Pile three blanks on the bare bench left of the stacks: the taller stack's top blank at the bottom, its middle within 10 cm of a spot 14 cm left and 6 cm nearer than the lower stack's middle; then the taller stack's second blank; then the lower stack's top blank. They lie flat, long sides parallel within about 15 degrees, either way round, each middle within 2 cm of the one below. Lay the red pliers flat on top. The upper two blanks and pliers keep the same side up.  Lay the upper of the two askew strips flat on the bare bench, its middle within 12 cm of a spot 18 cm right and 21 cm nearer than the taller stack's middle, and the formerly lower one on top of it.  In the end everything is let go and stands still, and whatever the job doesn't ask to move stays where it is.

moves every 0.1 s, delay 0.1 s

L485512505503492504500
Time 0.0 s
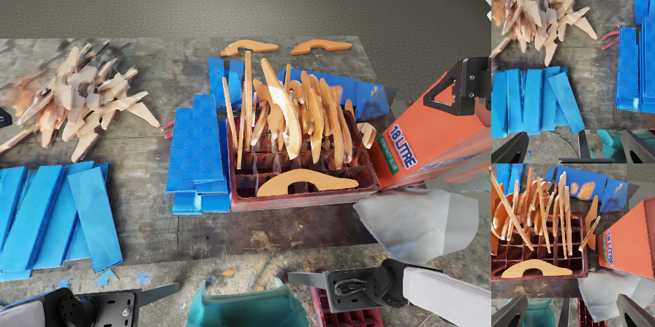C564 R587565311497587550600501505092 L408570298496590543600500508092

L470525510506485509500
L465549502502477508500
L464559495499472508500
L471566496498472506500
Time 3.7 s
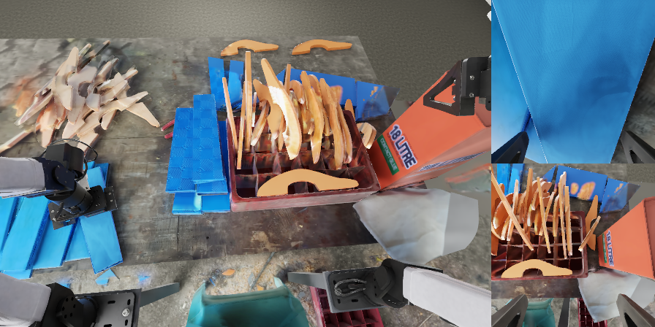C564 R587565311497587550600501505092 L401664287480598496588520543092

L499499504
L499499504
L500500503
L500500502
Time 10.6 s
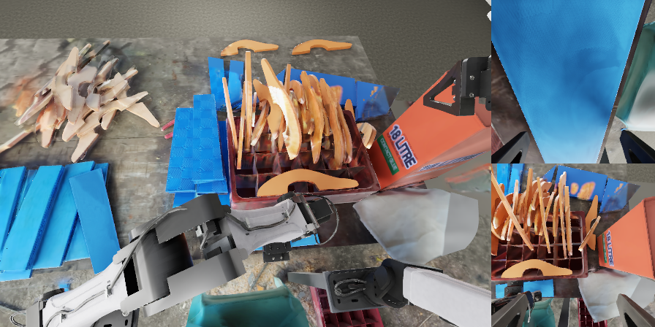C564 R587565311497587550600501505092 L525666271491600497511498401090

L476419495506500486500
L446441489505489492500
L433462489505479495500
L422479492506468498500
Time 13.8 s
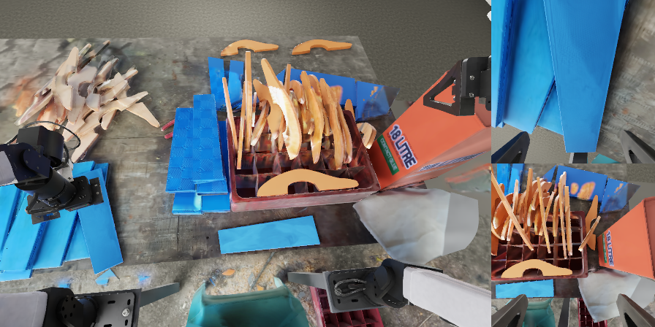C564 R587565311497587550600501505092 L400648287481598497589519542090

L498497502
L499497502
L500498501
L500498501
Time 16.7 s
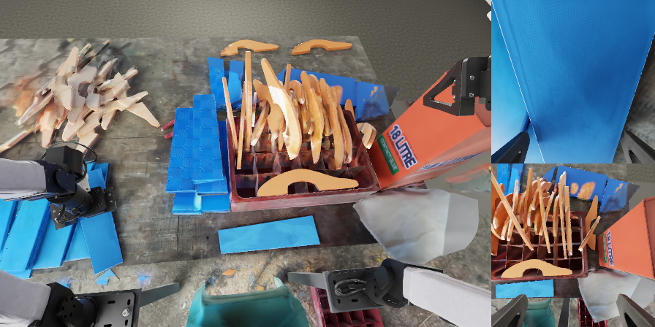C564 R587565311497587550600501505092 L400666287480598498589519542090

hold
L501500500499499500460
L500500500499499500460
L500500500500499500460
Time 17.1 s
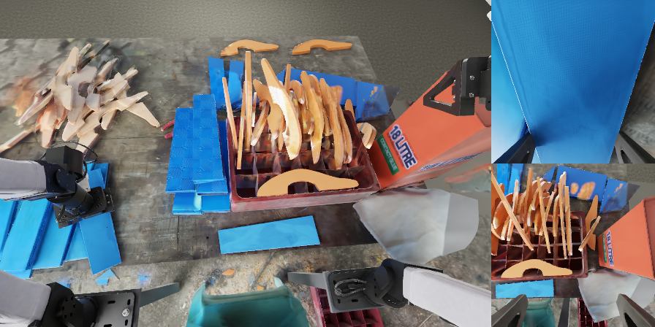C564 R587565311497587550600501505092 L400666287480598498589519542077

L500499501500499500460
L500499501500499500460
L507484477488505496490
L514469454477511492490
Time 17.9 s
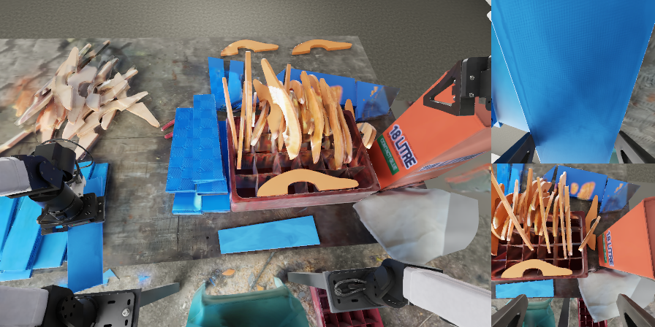C564 R587565311497587550600501505092 L402653279483597485594520528077

L537431497498533491490
L549435504502537492490
L565448508503544492490
L574459507503547492490
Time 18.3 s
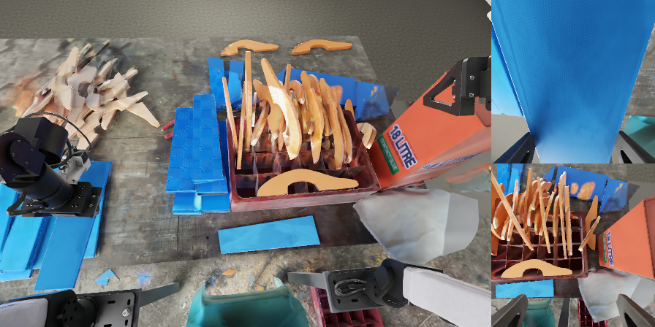C564 R587565311497587550600501505092 L412633283483598495599517497077

L579474499499550491490
L580483493497551491490
L580487489496551492490
L581488488495552492490
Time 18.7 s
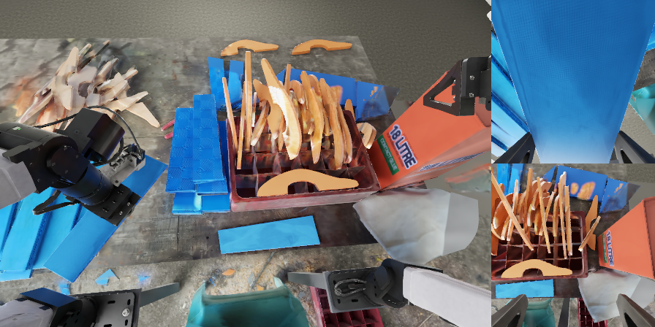C564 R587565311497587550600501505092 L437627284489599503584511447077

L582490486493550493490
L582491485492548494490
L581491483492542496490
L580491481492536497490
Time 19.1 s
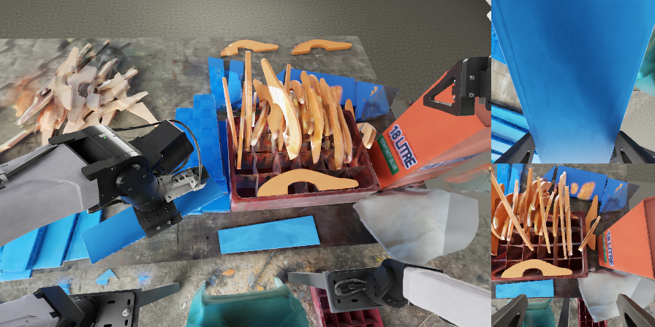C564 R587565311497587550600501505092 L468626281494600502542504409077

L580491483493525498490
L580490485494515499490
L589495490498509496490
L597499493501505493490
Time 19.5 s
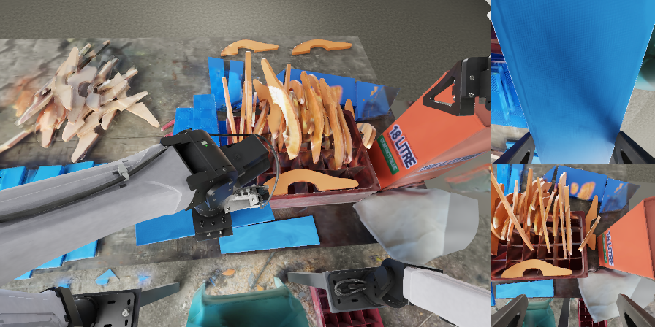C564 R587565311497587550600501505092 L496625279496600501519502402077

L600515495502504489490
L600528497503504487490
L578549496501503490490
L561562495500502492490
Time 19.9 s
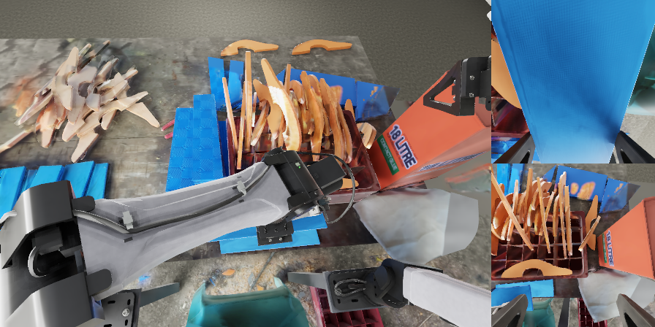C564 R587565311497587550600501505092 L523633278502600504513504401077

L535563493498502496490
L521558493497501498490
L515543494498501497490
L511534494498501497490
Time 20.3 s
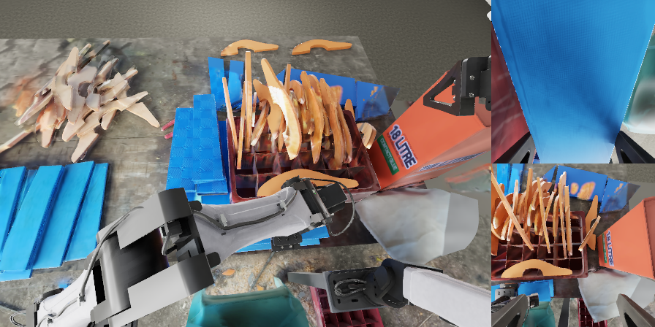C564 R587565311497587550600501505092 L530657276500600503511503401077

L507528492498501498490
L502526491497501499490
L499523489496501501490
L497520489496501501490
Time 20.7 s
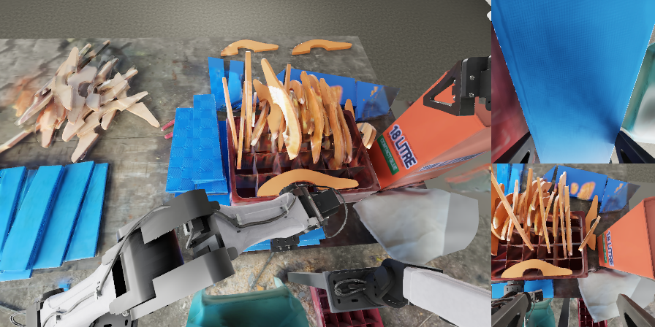C564 R587565311497587550600501505092 L531664276499600503511503401077

L500513490497501500490
L501508491497501500490
L503504491497501499490
L503504491497501499490
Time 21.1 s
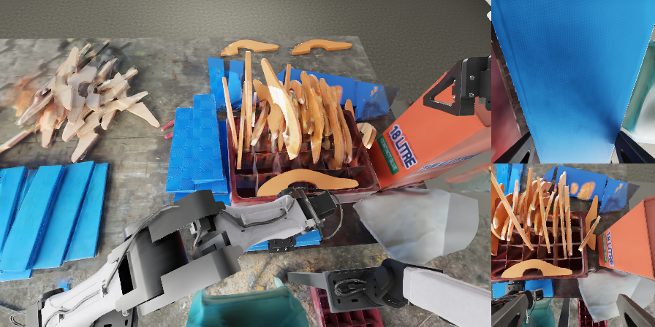C564 R587565311497587550600501505092 L529667276498600502511502401077

L503503491497501499490
L503503491497501499490
L502503492
L501503494
L500502497
hold
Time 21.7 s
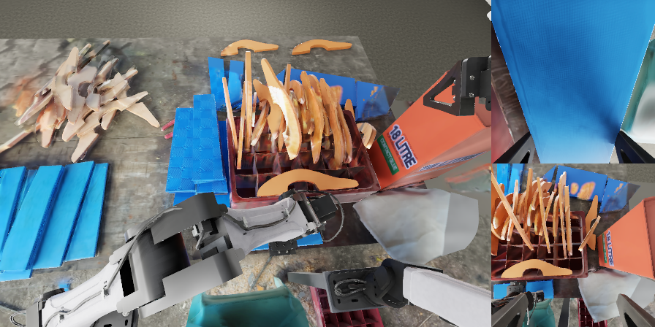C564 R587565311497587550600501505092 L530668274499600500510500401077

hold
hold
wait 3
L499501501500500500516
L499501501500500500516
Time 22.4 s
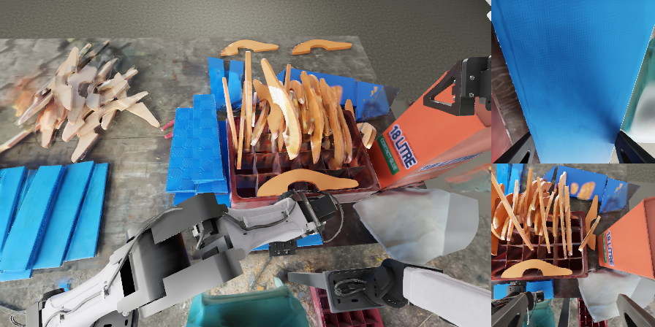C564 R587565311497587550600501505092 L530668273499600499510499401077

L499502501500500500514
hold
L483486494497500508500
L465470487494500516500
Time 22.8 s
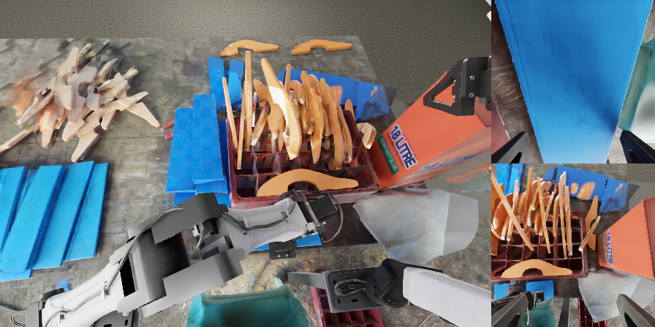C564 R587565311497587550600501505092 L530668273499600499510499401091

L466444488494501515500
L476418493496502509500
L490394504501494499500
L497381512506485491500
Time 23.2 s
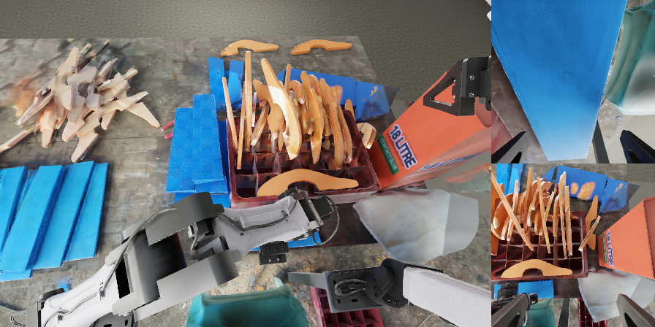C564 R587565311497587550600501505092 L521661269484598493511495401091

L486387519507473489500
L471401525507464489500
L452427533505456492500
L437448535503452495500
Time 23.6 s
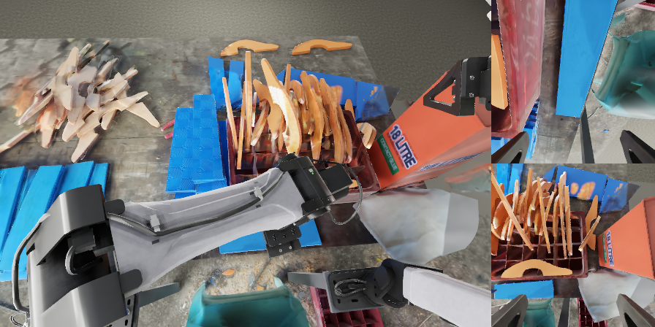C564 R587565311497587550600501505092 L519630275499600499534499406091

L431469536501450499500
L433481537500449500500
L439489539499448501500
L443492541499448501500
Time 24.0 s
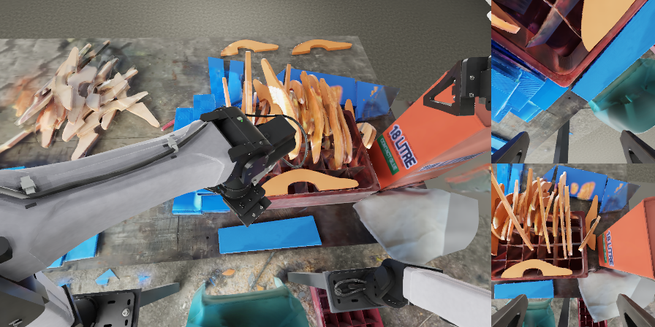C564 R587565311497587550600501505092 L498624288499600498575500434091

L450492546499449502500
L453493547498450504500
L464497557498457504500
L473501566498465503500
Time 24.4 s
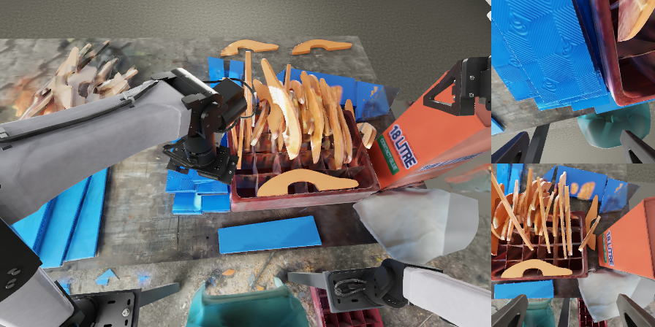C564 R587565311497587550600501505092 L483625304498600496598502481091

L486503569502476500500
L494502567505485498500
L500502552506492497500
L501504540506495498500
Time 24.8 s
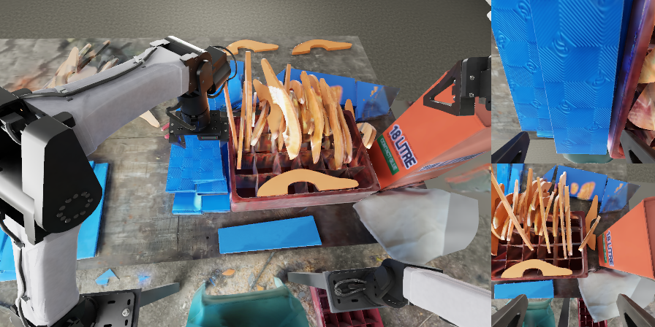C564 R587565311497587550600501505092 L480630330501600499600499508091

L496506516502497500500
L492507504499498502500
L492502502
L492501502
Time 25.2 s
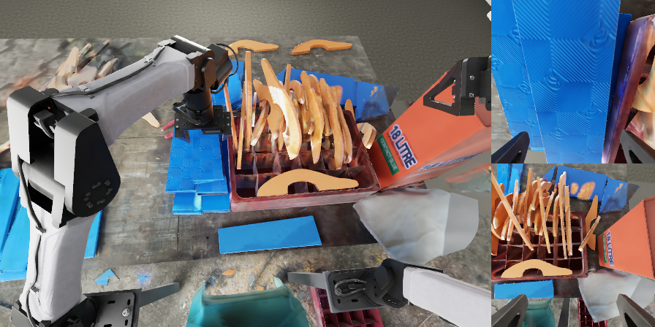C564 R587565311497587550600501505092 L481633332501600499600500508091

L492500502
L492500502
L492500502
L492500502
L493500502
L495500501
L497500500
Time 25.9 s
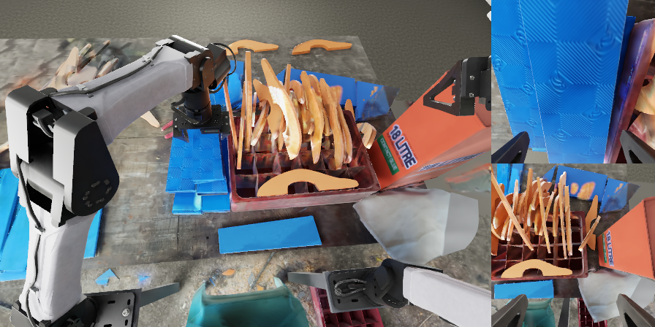C564 R587565311497587550600501505092 L480633332500600499600500510091

hold
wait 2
L502505505502500499500
L506510510505500498500
L503516506502500499500
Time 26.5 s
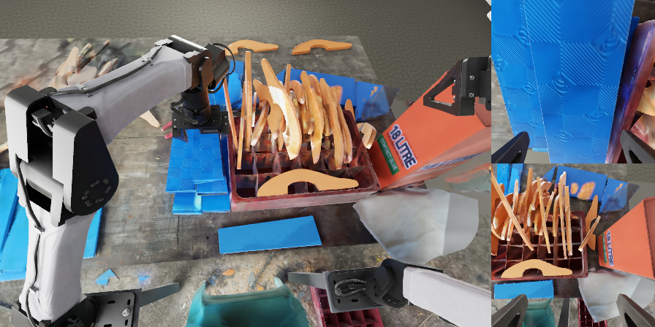C564 R587565311497587550600501505092 L479634332500600499599500510091

L500519500500500500500
L500514500
L501507501
L504501506
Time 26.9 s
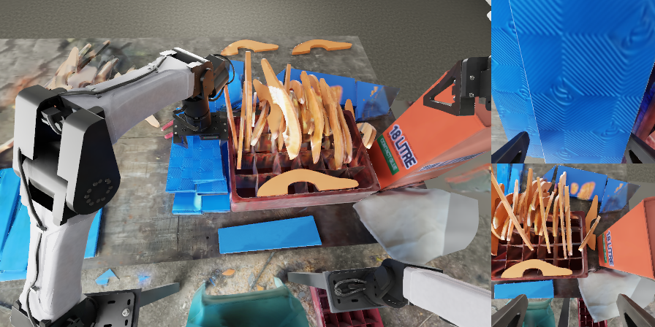C564 R587565311497587550600501505092 L478639331499600496599501510091

L504499506503500499500
L503499506
L503499505
L503499505
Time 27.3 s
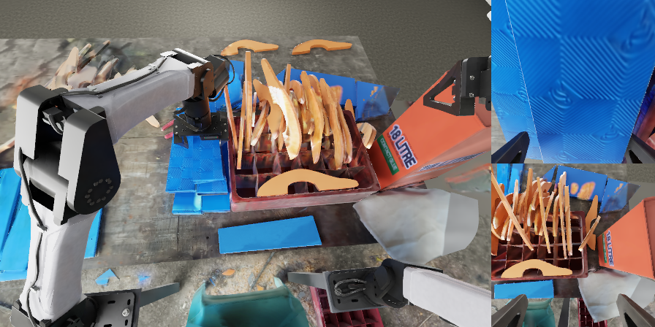C564 R587565311497587550600501505092 L479640331499600497599501510091

L502499504
L502499502
L501499502
L501499501
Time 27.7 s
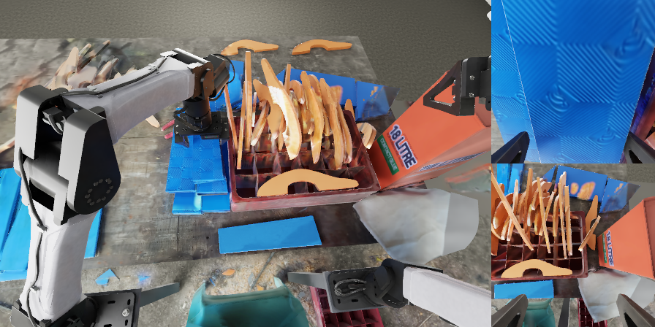C564 R587565311497587550600501505092 L479640332500600498599500510091

hold
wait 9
L500499501500500500460
L501499501500500500460
L500499500500500500460
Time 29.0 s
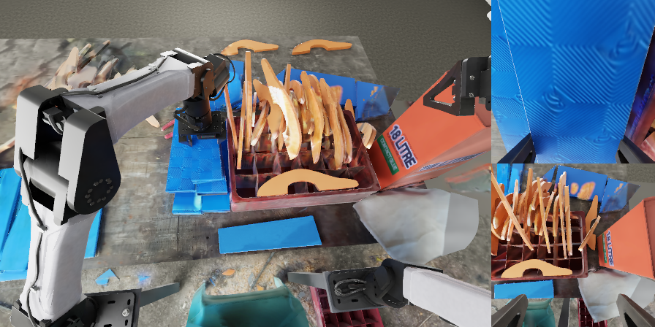C564 R587565311497587550600501505092 L479640332500600499599500510072

L500499499500500500460
L499499499500500500460
L500499499500500500460
L504485508504504498490
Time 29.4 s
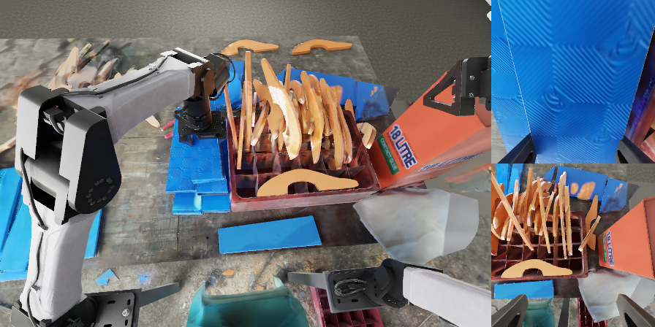C564 R587565311497587550600501505092 L479640332500600499599500510072

L509471516508507496490
L492466511510509495490
L473468500510511496490
L445478477506511499490
L429478470506510499490
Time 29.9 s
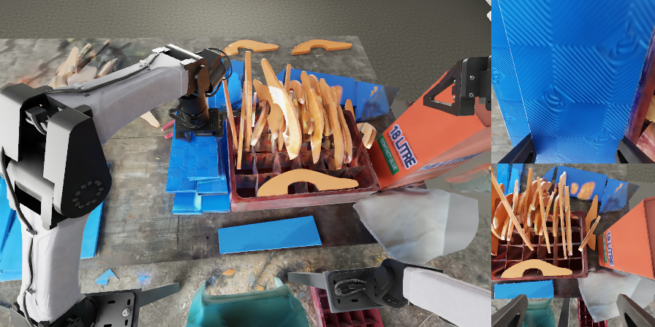C564 R587565311497587550600501505092 L473637330501600501600499504072

L426482474509510498490
L429488481512510498490
L433501488515509498490
L435511494518507499490
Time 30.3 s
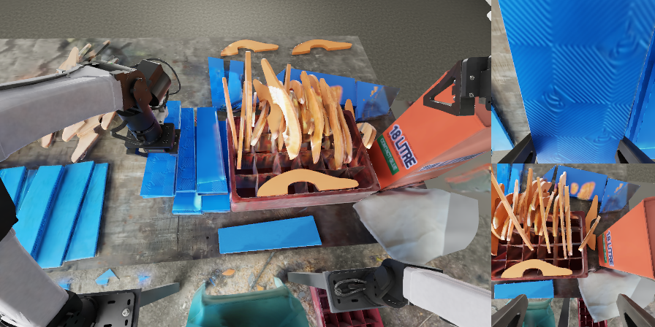C564 R587565311497587550600501505092 L449636319501600501600499502072

L442526492515503500490
L449537490512500500490
L466544489507500500490
L479547487503501500490
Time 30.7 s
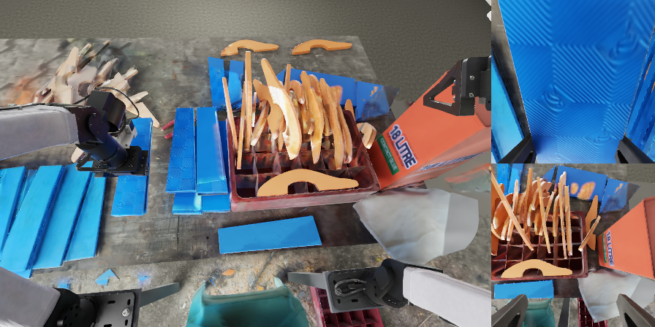C564 R587565311497587550600501505092 L429648310500600504600500506072

L491542493501502500490
L496540492499503500490
L498530494500503499490
L498524495500503499490
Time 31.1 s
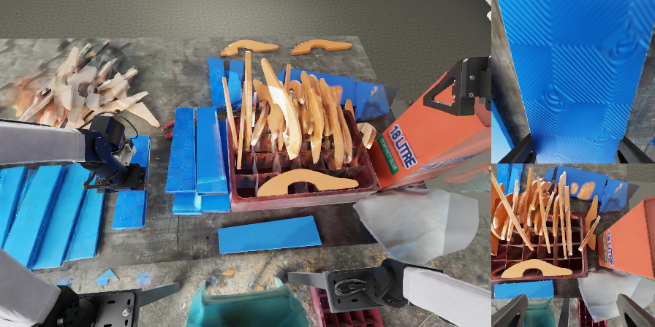C564 R587565311497587550600501505092 L426663305500600500600500507072

L498518493499502499490
L499515490498502499490
L499509491
L499505492
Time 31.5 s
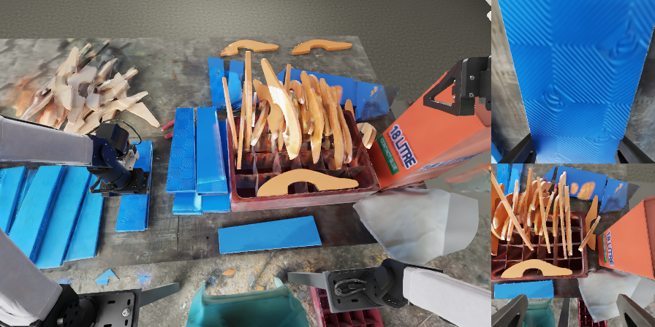C564 R587565311497587550600501505092 L425668304500600499600500507072

L499503493
L499502494
L499502493
L500501495
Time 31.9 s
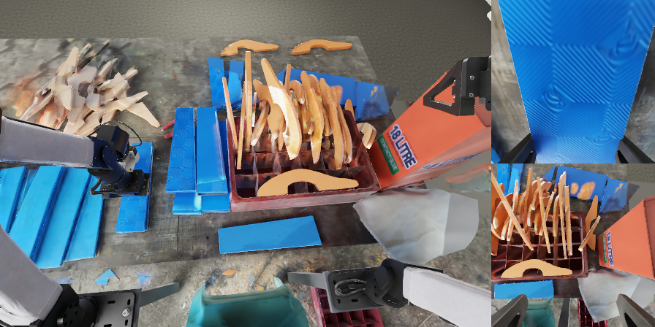C564 R587565311497587550600501505092 L425669303500600499600500506072

L501500498
hold
hold
hold
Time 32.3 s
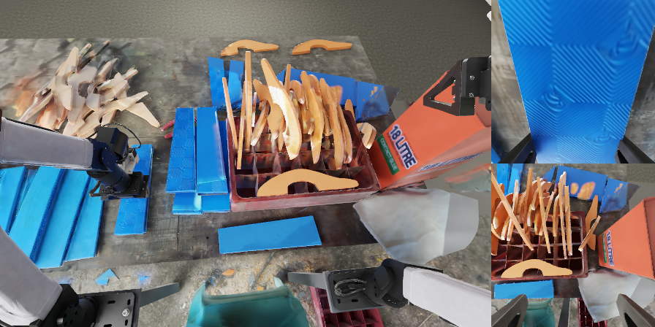C564 R587565311497587550600501505092 L425669302500600498600500506072

hold
hold
hold
hold
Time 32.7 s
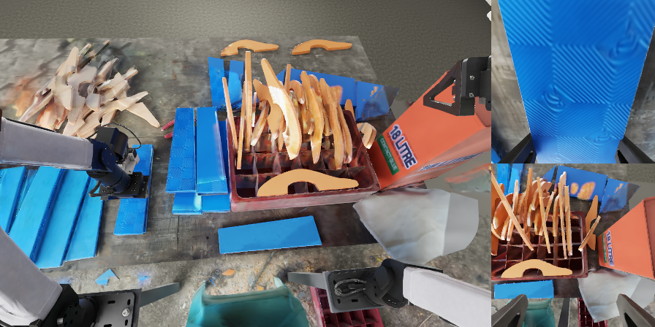C564 R587565311497587550600501505092 L425669302500600499600500505072

hold
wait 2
L501499500500500500521
L501500500500500500521
L501500500500500500519
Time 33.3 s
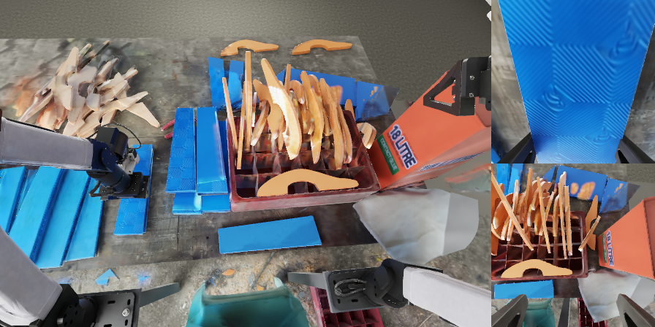C564 R587565311497587550600501505092 L425669302500600499600500505081

L500501500
L500485476490498500500
L500469453479496500500
L503448455480492501500
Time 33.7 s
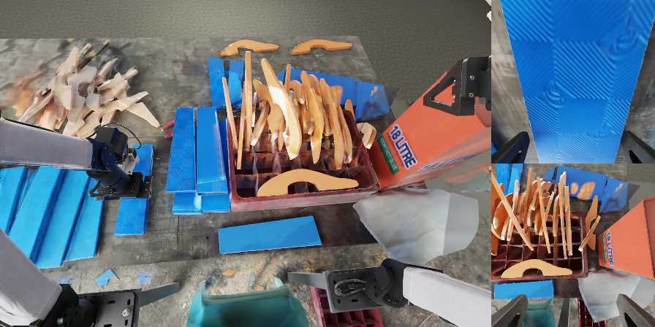C564 R587565311497587550600501505092 L424667300500600496600501505091

L506436467483488502500
L517430496493485502500
L529429518500485503500
L549441530502489502500
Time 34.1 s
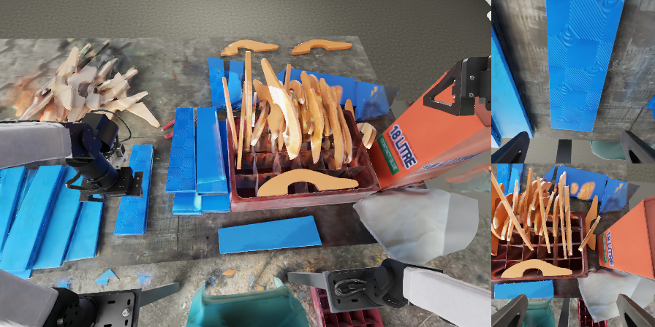C564 R587565311497587550600501505092 L428646299499600491599502515091

L561452533501491502500
L569470529497493502500
L570486524493494503500
L569501522492496503500
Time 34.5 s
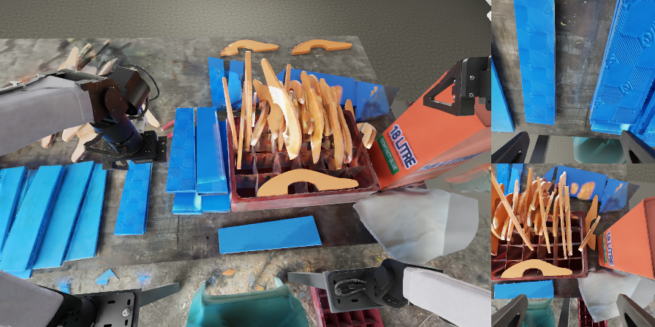C564 R587565311497587550600501505092 L451631314500600499599500515091

L569505524493498503500
L564506530498500501500
L558508534502500499500
L541514524502500499500
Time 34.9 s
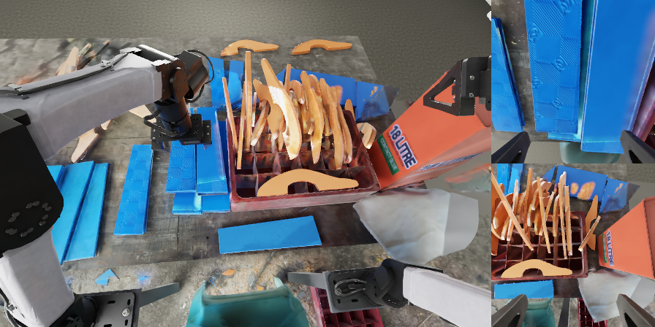C564 R587565311497587550600501505092 L474631326502600502599498511091

L528520517501499500500
L513525503497499502500
L505526497495499503500
L503521497496499503500
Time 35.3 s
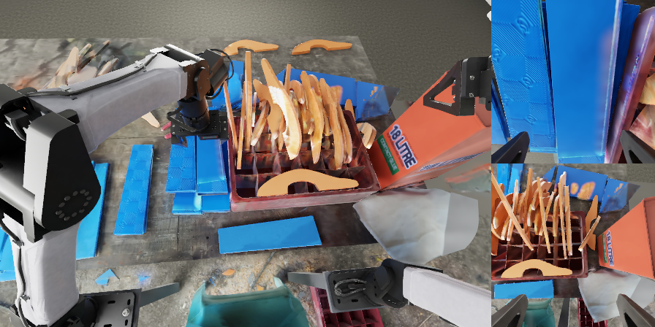C564 R587565311497587550600501505092 L479635328502600501599498511091

L503516498497499502500
L503515498497498502500
L503515498497498502500
L503515498497499502500
L503515498497499502500
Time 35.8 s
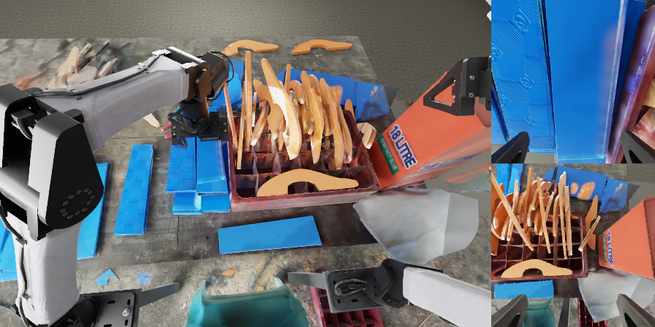C564 R587565311497587550600501505092 L479636328501600501599499511091

L504512499
L504505501
L503498503
L501495503
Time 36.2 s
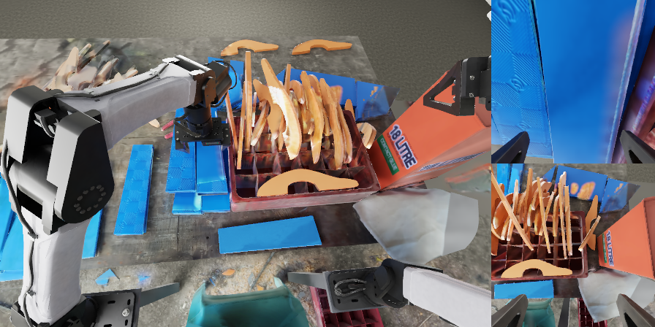C564 R587565311497587550600501505092 L480640327500600498599501512091

L499497501
L499499499
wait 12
L501503503502500499500
L502506507504501498500
L502511507504501498500
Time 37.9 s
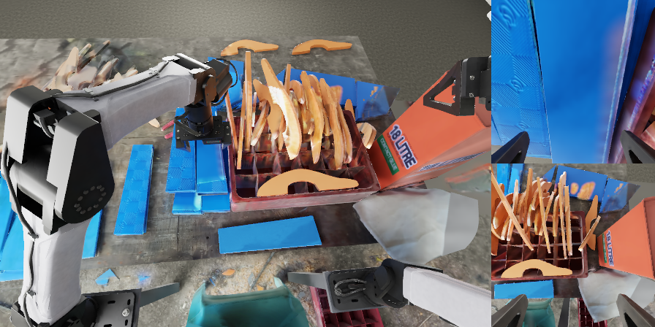C564 R587565311497587550600501505092 L480639328500600498599500512091

L503514508504501498500
L501515505502501499500
L499517501500501500500
L499515500
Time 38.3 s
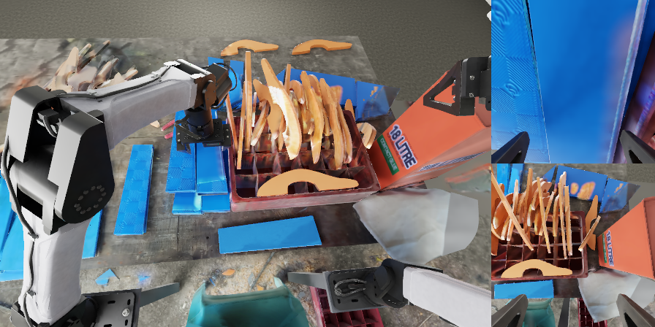C564 R587565311497587550600501505092 L480642328500600499599500512091

L499514501
L500512503
L500511503
L500511503
L500512503
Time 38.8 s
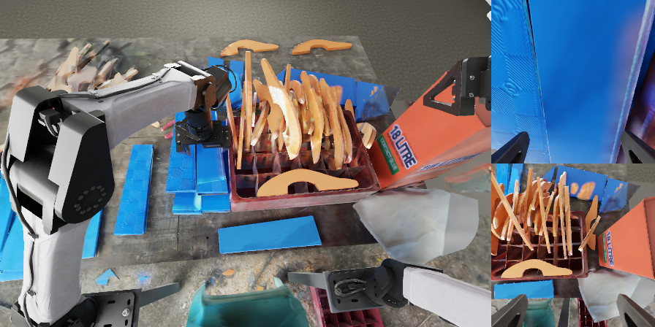C564 R587565311497587550600501505092 L480643327500600498599500512091

L500511502
L500509501
L500505501
hold
